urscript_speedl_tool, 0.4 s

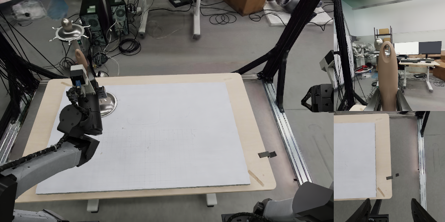R 400 464 341, 0 87 50, 100 0 1, 59. L -245 462 460, -21 -31 93, 97 4 23, 22. Camera 810, 0 83 56, 100 0 0

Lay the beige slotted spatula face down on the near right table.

speedl(in_tool([0.000, 0.000, 0.000, 0.00, 0.00, 0.00]), a=5) # right
rq_move(91) # right
speedl(in_tool([-0.007, 0.093, -0.052, -0.35, -0.26, 0.27]), a=5) # left
rq_move(255) # left
